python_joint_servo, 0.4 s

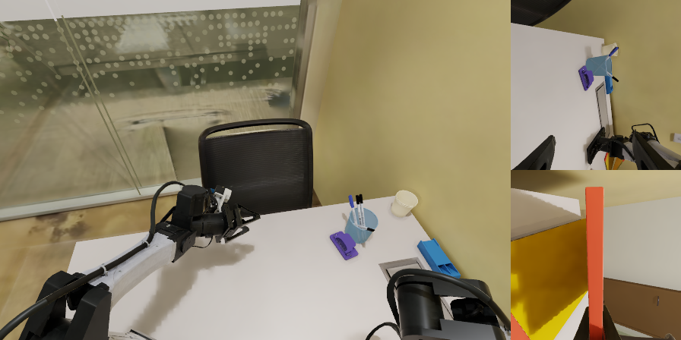R joints -105 63 21 0 49 -47, -192 -526 112, -86 -27 -44, -46 1 89, 7. L joints -21 80 46 2 46 -55, 303 64 190, 30 -88 -37, -6 -40 91, 69. Camera -109 52 817, 70 -1 -71, -1 -100 0
right.servo_j([-1.840, 1.102, 0.366, -0.003, 0.854, -0.824])
right.gripper.move(0.007)
left.servo_j([-0.364, 1.391, 0.798, 0.030, 0.805, -0.957])
left.gripper.move(0.069)

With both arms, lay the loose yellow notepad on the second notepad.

right.servo_j([-1.737, 1.312, 0.214, 0.376, 1.045, -0.839])
right.gripper.move(0.000)
left.gripper.move(0.070)
